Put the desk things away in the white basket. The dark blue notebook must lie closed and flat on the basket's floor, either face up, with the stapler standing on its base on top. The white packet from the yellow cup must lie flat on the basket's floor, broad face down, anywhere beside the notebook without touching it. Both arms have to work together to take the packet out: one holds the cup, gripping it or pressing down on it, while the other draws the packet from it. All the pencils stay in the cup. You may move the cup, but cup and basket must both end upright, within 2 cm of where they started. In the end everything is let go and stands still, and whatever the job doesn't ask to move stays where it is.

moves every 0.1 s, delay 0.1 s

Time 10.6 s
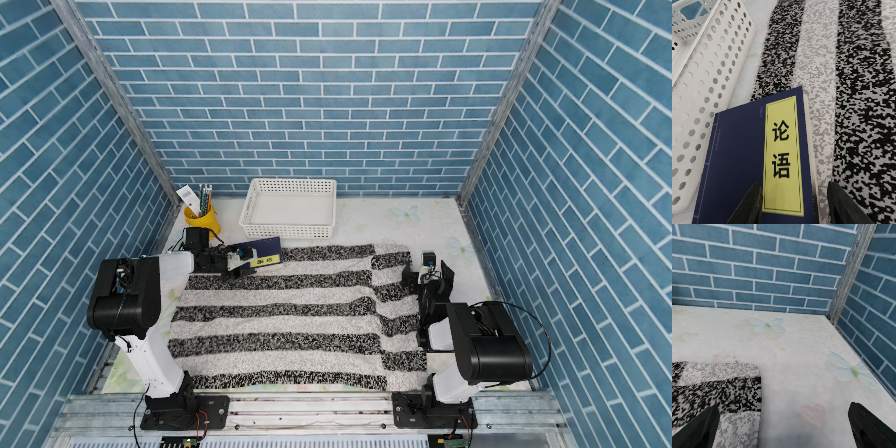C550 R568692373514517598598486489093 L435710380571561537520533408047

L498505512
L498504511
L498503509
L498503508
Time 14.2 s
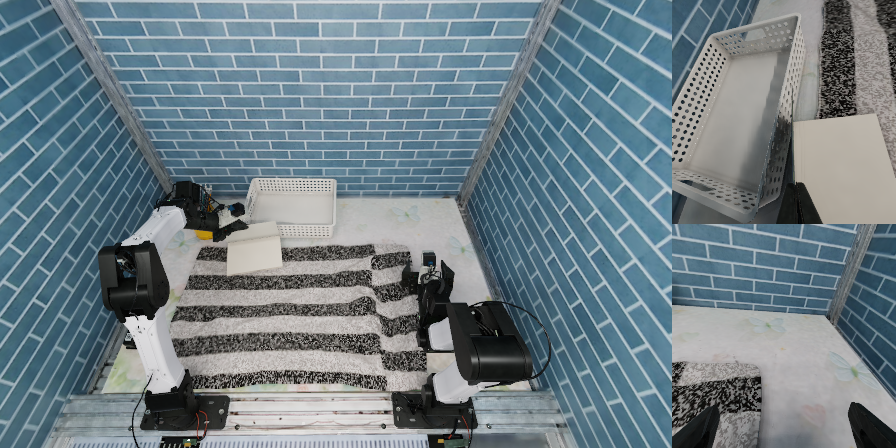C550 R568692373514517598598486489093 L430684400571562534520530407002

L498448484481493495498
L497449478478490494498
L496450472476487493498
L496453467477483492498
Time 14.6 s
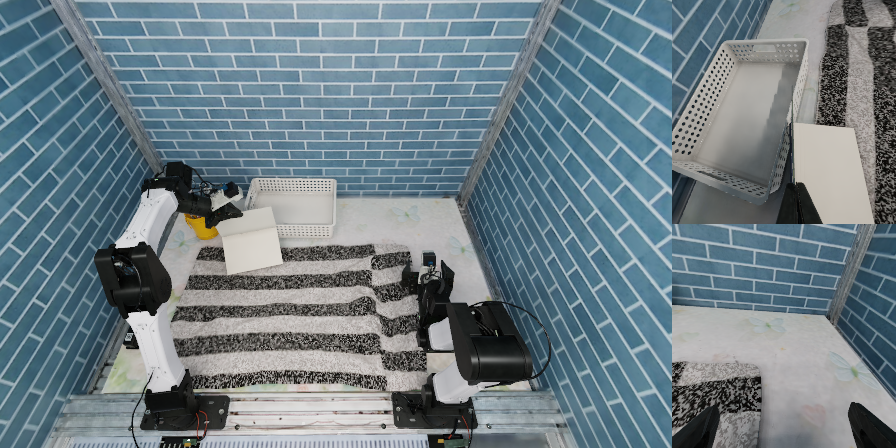C550 R568692373514517598598486489093 L429668399571563531528516405002

L495456465477480492498
L496459464479477491498
L498453462482475492498
L500451466485474492498
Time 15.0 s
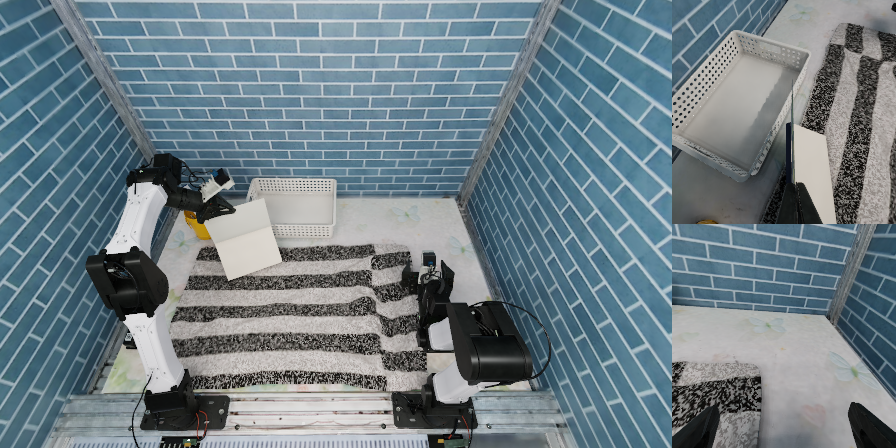C550 R568692373514517598598486489093 L427660394569564533546495411002

L499455473487474492498
L496459486489474491498
L494463494489474490498
L489463502491474489498
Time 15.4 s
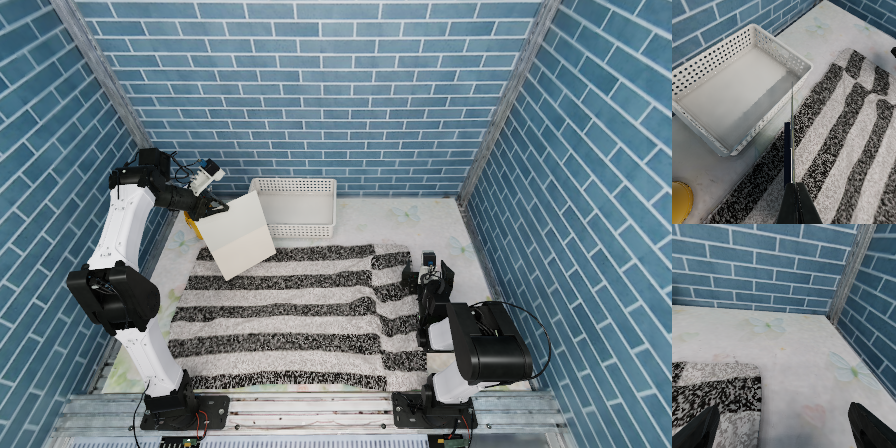C550 R568692373514517598598486489093 L426652389565565538565478427002

L485458507494474489498
L481456511496474488498
L480460512496475487498
L480467512495476486498
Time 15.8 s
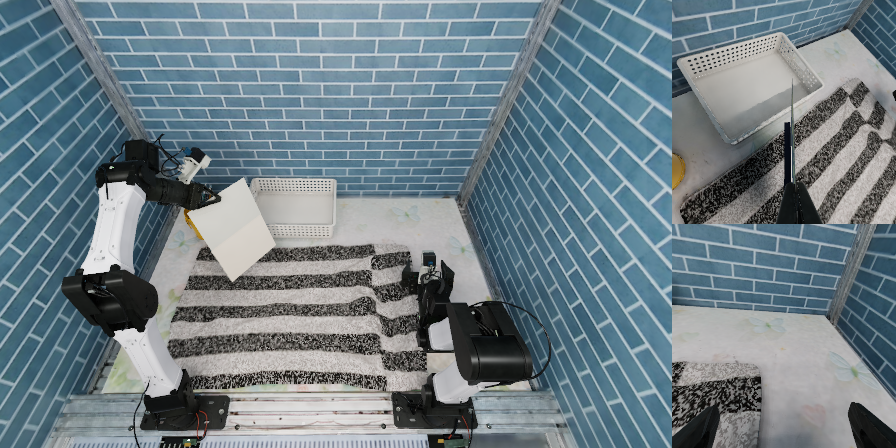C550 R568692373514517598598486489093 L420643393561562550579463450002

L479471512494476485498
L482474512495477484498
L484473513497477484498
L490477518498478482498
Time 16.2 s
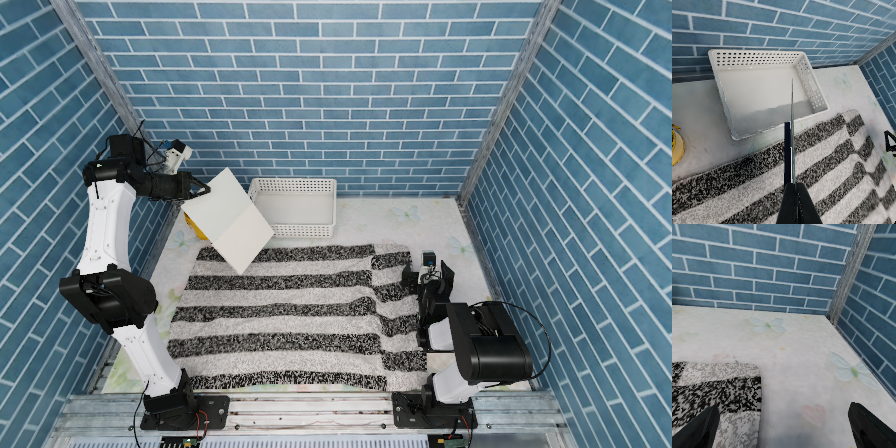C550 R568692373514517598598486489093 L414641397557559557581449471002

L495481522499479481498
L503487528500482480498
L509487534502484479498
L510482529505487484498
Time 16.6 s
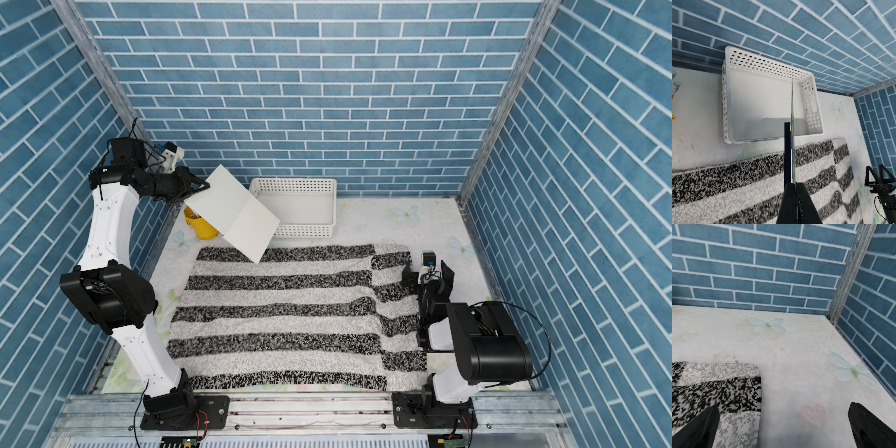C550 R568692373514517598598486489093 L412645405556554563574433492002

L516485531506490484498
L519490534506491484498
L519495536506491484498
L521496537506492485498
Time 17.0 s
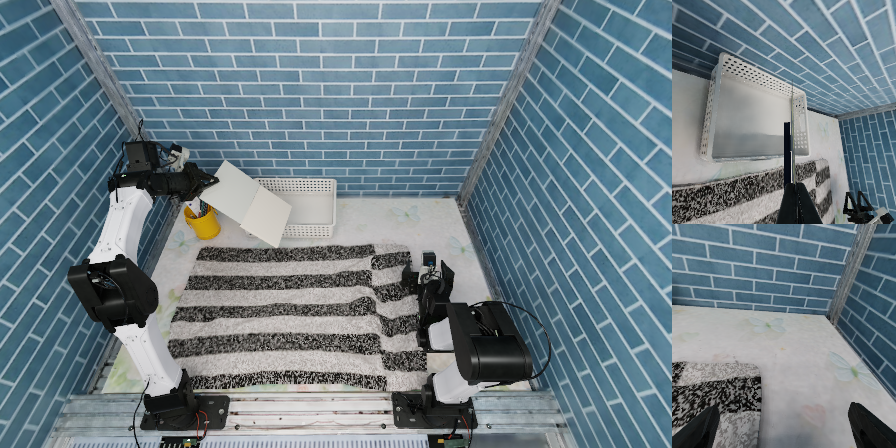C550 R568692373514517598598486489093 L417649415558547567564423499002

L523494537507492486498
L522487534508492488498
L524485534509493490498
L526483535509494492498
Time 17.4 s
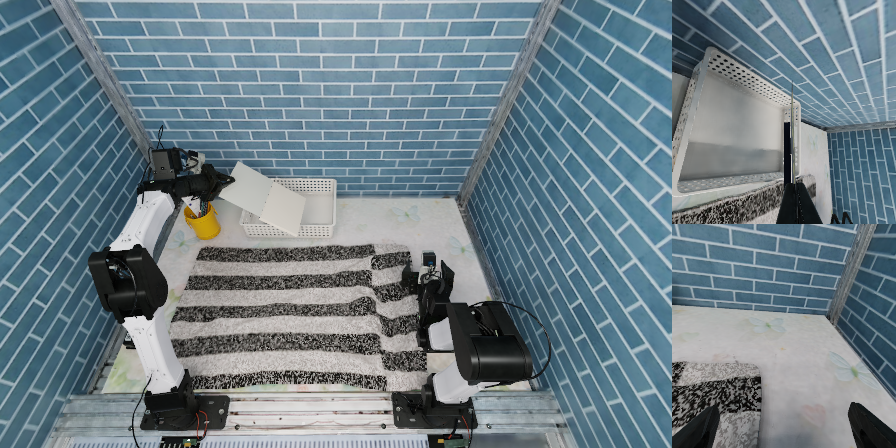C550 R568692373514517598598486489093 L424657425559542569555416505002

L523481532509494494498
L523476531510495496498
L521468528511495497498
L519462526512496498498
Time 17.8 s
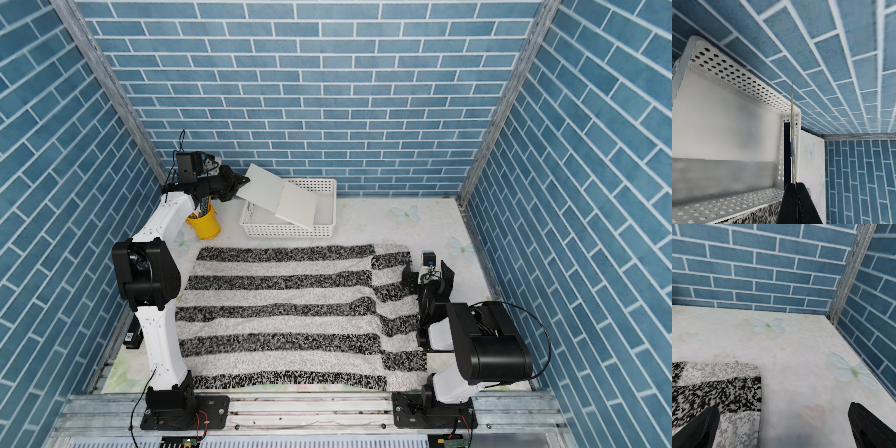C550 R568692373514517598598486489093 L432664434558542570551415508002

L516462522512496498498
L511464515510497498498
L509467512509497498498
L508467511509497499498
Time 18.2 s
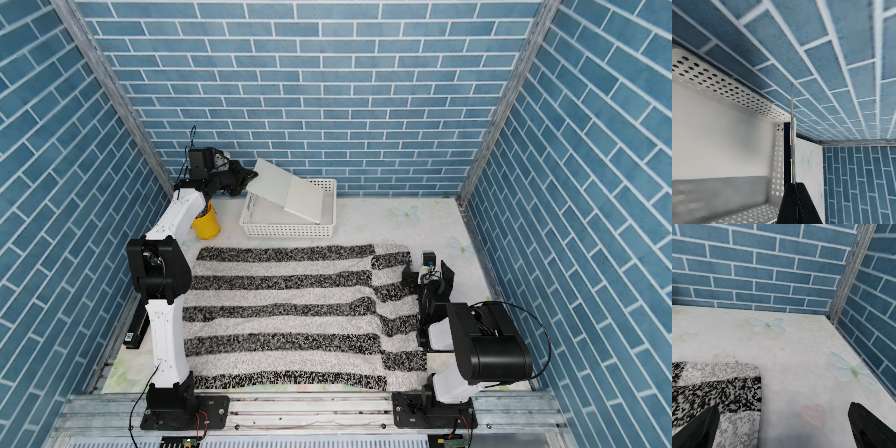C550 R568692373514517598598486489093 L436663439558540571551414507002

L508467510509497499498
L510469508508498499498
L510469507507498498498
L509470507507498498498
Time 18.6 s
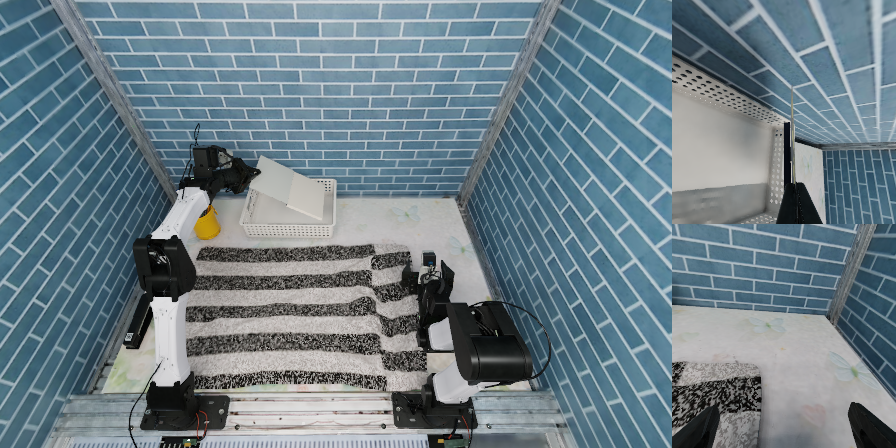C550 R568692373514517598598486489093 L439664442557539572551414506002

L508470507507498498498
L506469505508498498498
L504468503508498499498
L503467501508498499498
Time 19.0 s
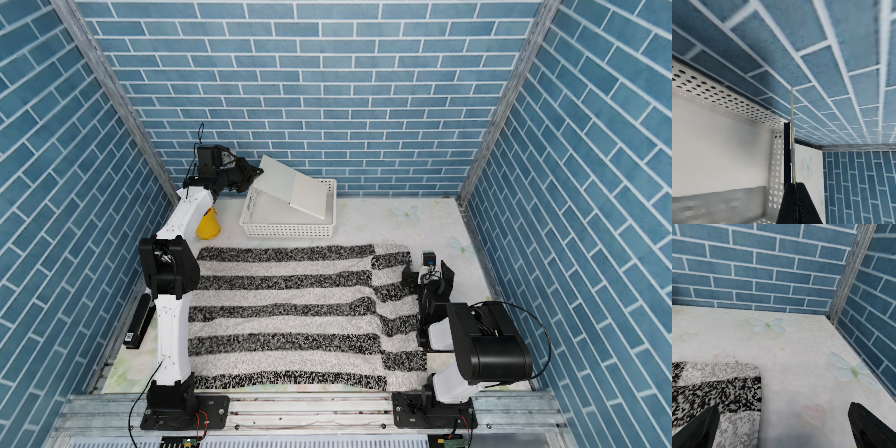C550 R568692373514517598598486489093 L440664443557540572551414506002

L503466501508498499498
L504466501508498498498
L504466501508498498498
L503467501508499498498
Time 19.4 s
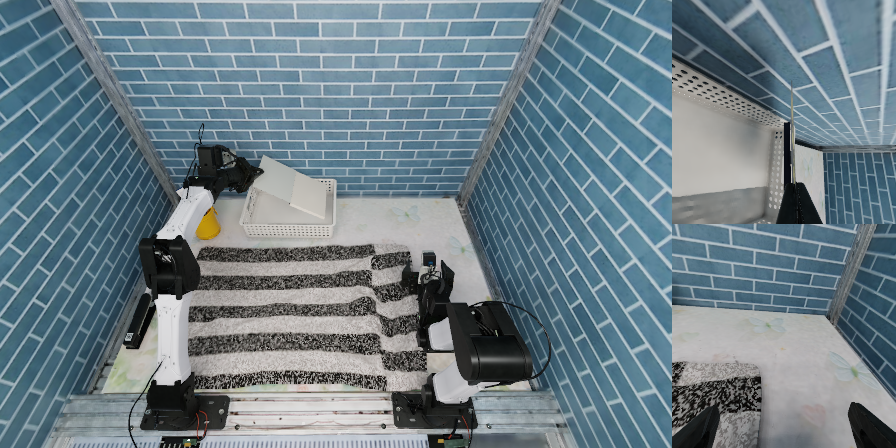C550 R568692373514517598598486489093 L440664444556540573551414508002

L502468501508499499498
L500471500508499499498
L499478499506499500498
L499485498503500500498
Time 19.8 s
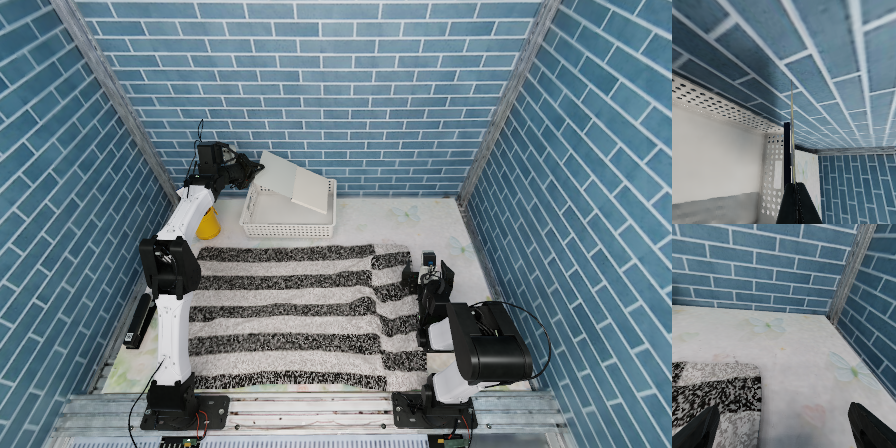C550 R568692373514517598598486489093 L441659445556535575550414503002

L499491497
L500497498
hold
hold
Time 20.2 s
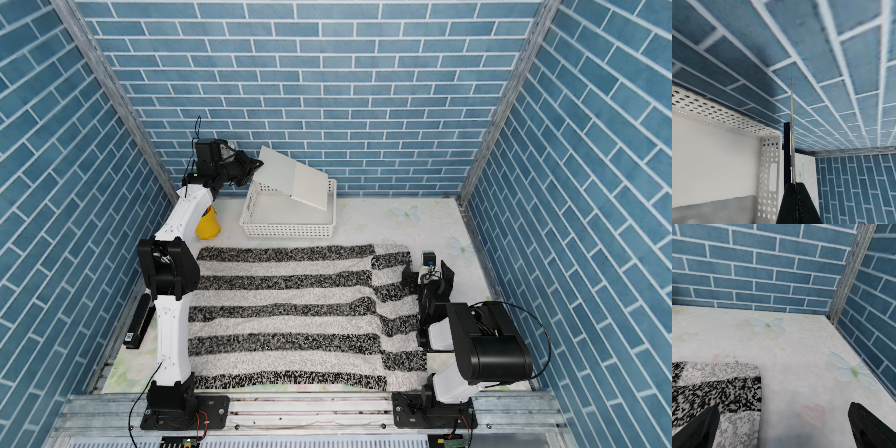C550 R568692373514517598598486489093 L441657444556534576550413502002

L498512498
L497525497
L496540497
L497548499500500500498
L499550501
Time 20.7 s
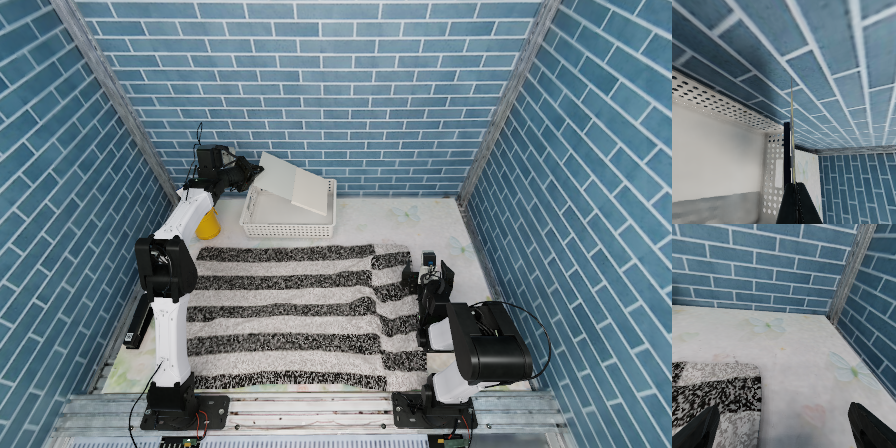C550 R568692373514517598598486489093 L441665442556536575550414504002

L499548502
L499529503504500500498
L500523504505500501498
L500526504504500503498
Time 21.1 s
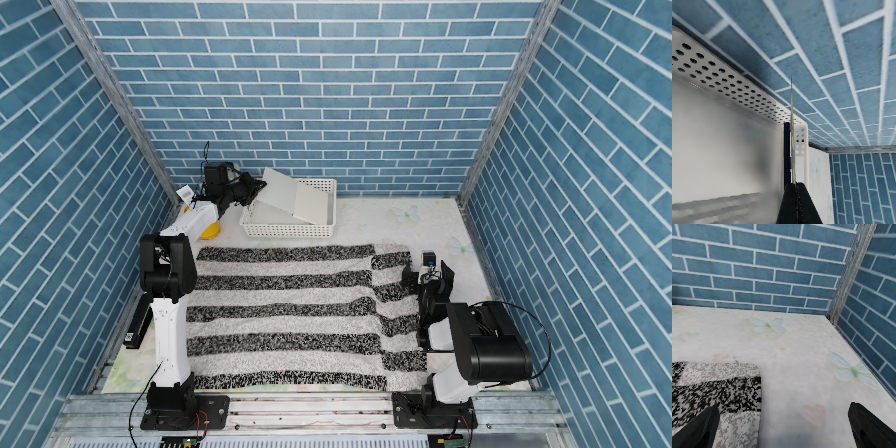C550 R568692373514517598598486489093 L440676442556535575550414503002

L500533503502500509498
L500538502500500515498
L502539502499500522498
L505541500497500527498
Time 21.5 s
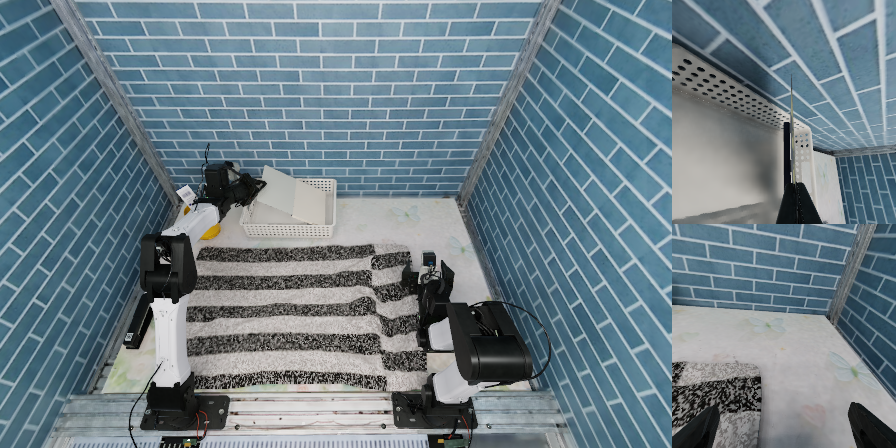C550 R568692373514517598598486489093 L440678443552536577558419499002

L508545500496500529498
L508547500496500528498
L504553499494499525498
L503553499492498523498
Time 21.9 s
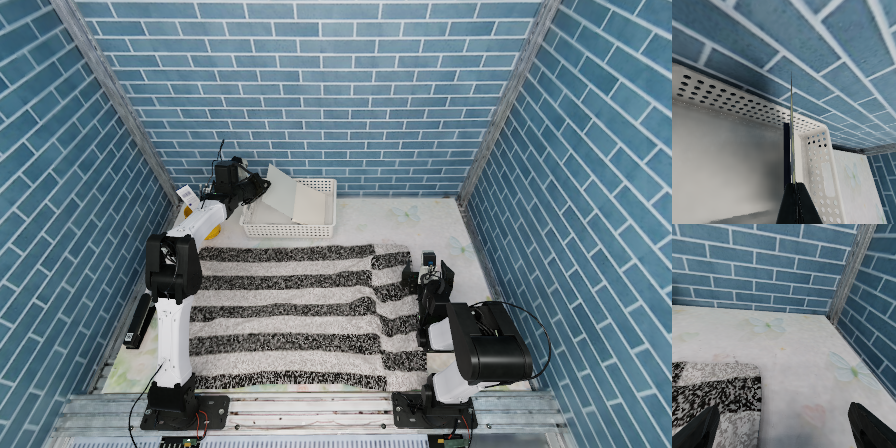C550 R568692373514517598598486489093 L444678443543543579574433495002

L502549499491498521498
L503545499491499519498
L503544499491499518498
L501546499491499515498
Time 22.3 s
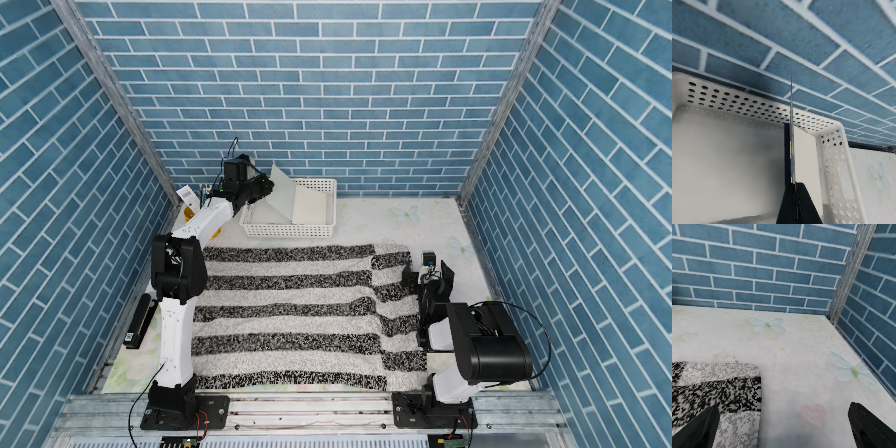C550 R568692373514517598598486489093 L447677443536548580583444496002

L500547499491499515498
L500546499491499515498
L499546499491499513498
L498546499491499511498
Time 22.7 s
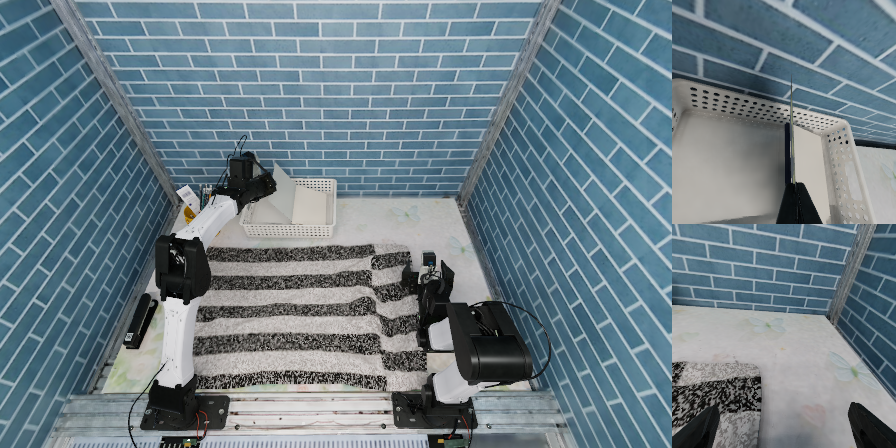C550 R568692373514517598598486489093 L449677443532551580587451496002

L496547499491499509498
L495547499491499507498
L496547499491500507498
L496547499491500507498
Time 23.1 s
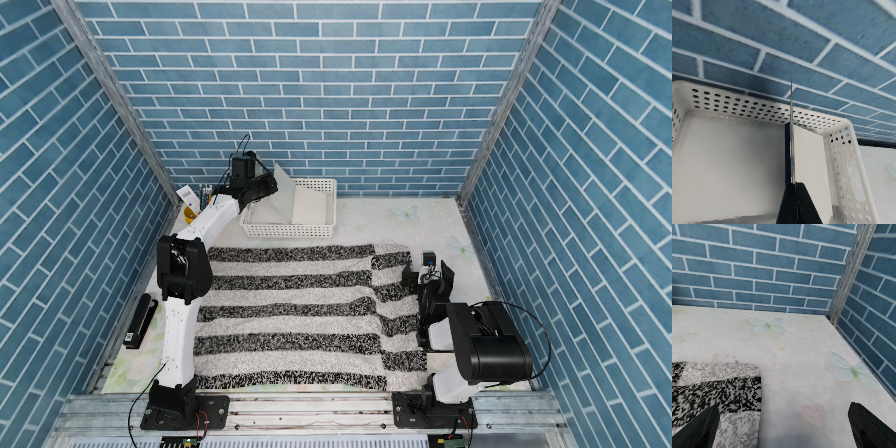C550 R568692373514517598598486489093 L449678443530552580588454497002

L497543499491500506498
L498531498493500503498
L500514497496501501498
L501499498
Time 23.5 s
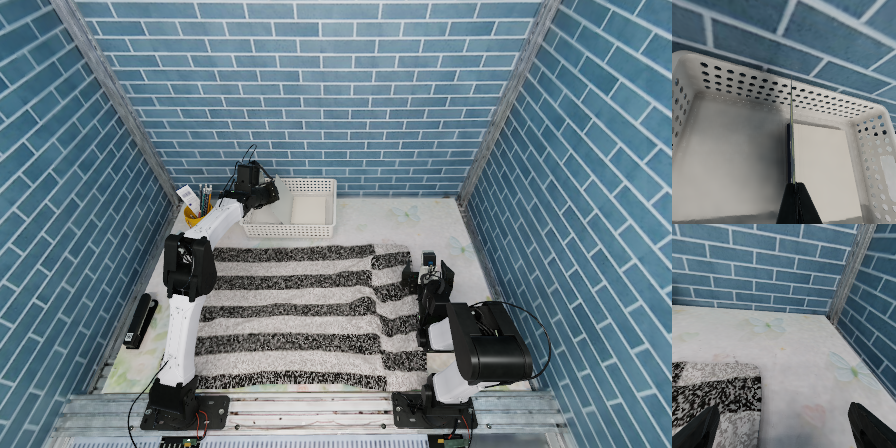C550 R568692373514517598598486489093 L447690443526560576591459501002

L501496498
L501496498
L501497498
L501497499
L501497499
L501497499
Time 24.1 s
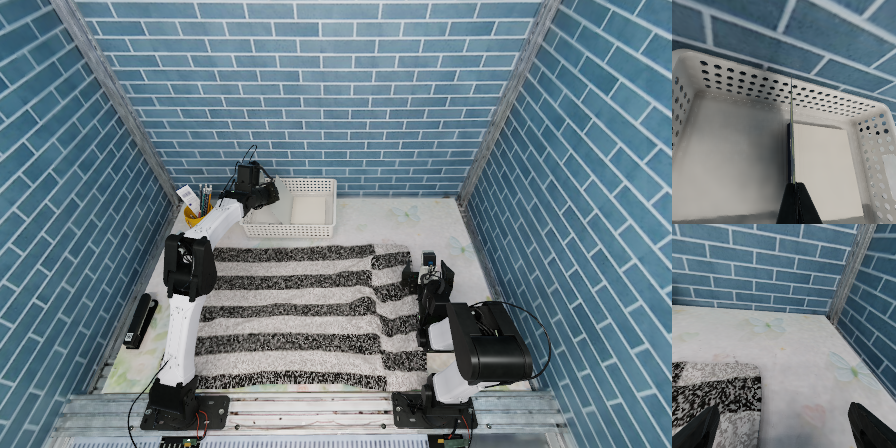C550 R568692373514517598598486489093 L447689443526560575591459501002

L501497499
L501497499
L501497499
L501498499
L501498499
L501498499
L500498500
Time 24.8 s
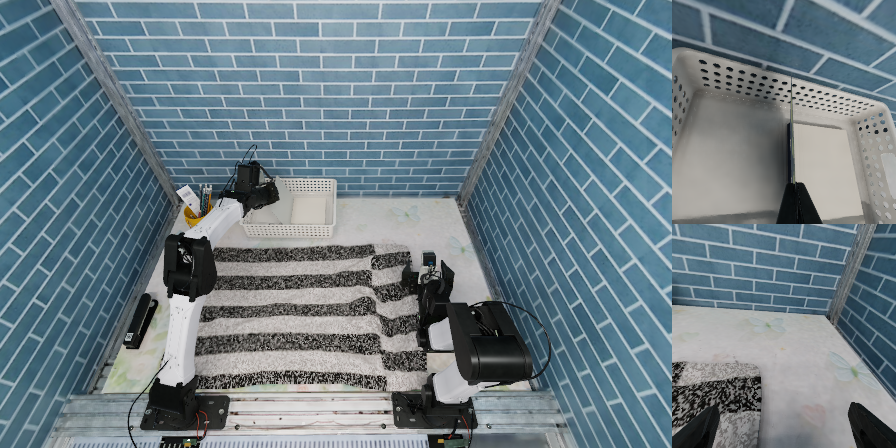C550 R568692373514517598598486489093 L448689442527560575591458501002

L500498500
L500498500
L499498500
L499498500
hold
L499498500501499500522
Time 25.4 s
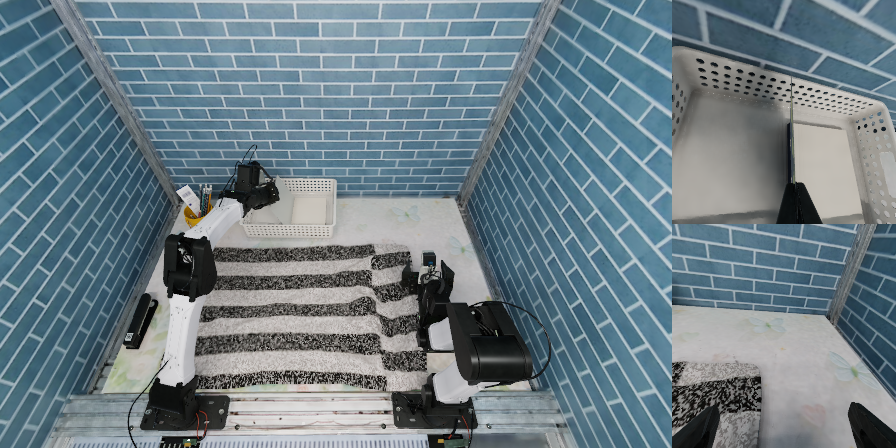C550 R568692373514517598598486489093 L448689442528560575591458500002

L499499500501499500522
L499499500501499501515
L498501502
L498503502
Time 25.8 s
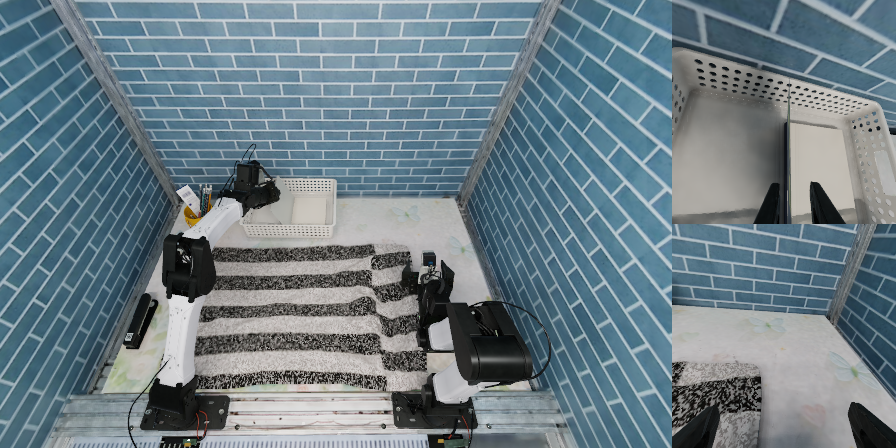C550 R568692373514517598598486489093 L448688442529560575590457500023

L498504502
L493494502
L490484501
L485474501
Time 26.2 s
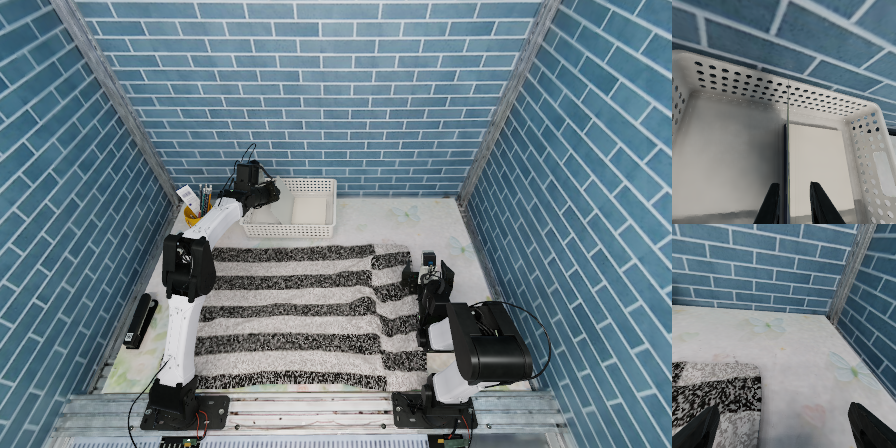C550 R568692373514517598598486489093 L448688442528560575590457500023

L483464501
L473473500
L465487498
L465512496496501501500
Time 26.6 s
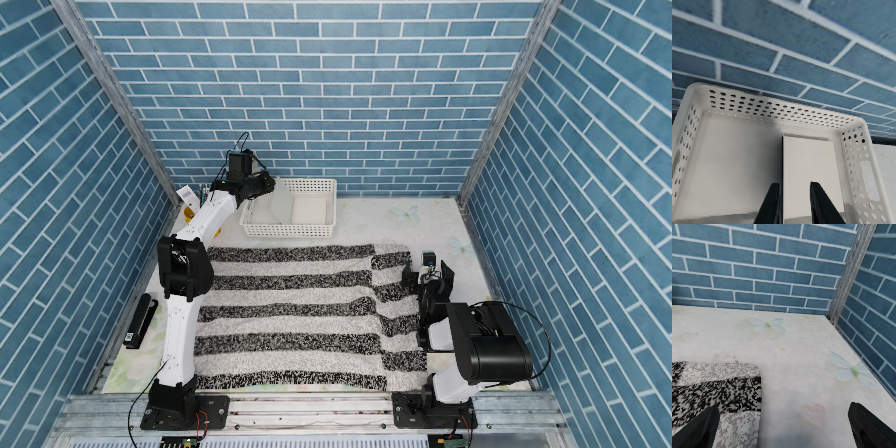C550 R568692373514517598598486489093 L442677444527557578590457500023

L469524496496502501500
L490535496497503501500
L509536499500504500500
L514522501502504500500
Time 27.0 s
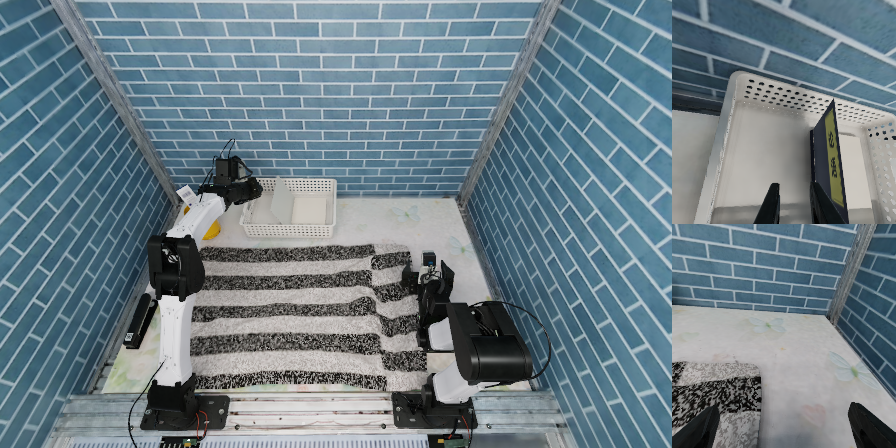C550 R568692373514517598598486489093 L433688442525562574591458504023

L529510504504505500500
L538503507504505500500
L531504506503504500500
L533505507501504500500
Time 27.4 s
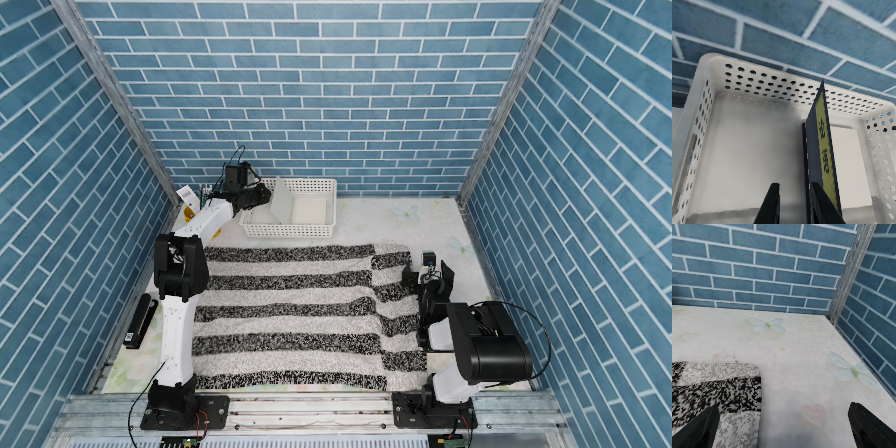C550 R568692373514517598598486489093 L444688441530559575591458497023

L533508508499503500500
L528512508498502501500
L530524504495502501500
L535533501493503502500
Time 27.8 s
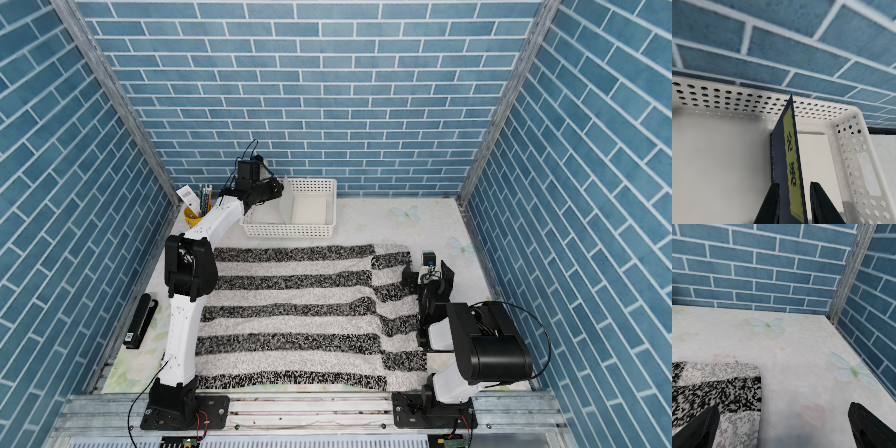C550 R568692373514517598598486489093 L454683444534555577590457490023

L527535501493502502500
L527541500493502502500
L527544500493502502500
L528546502494502502500
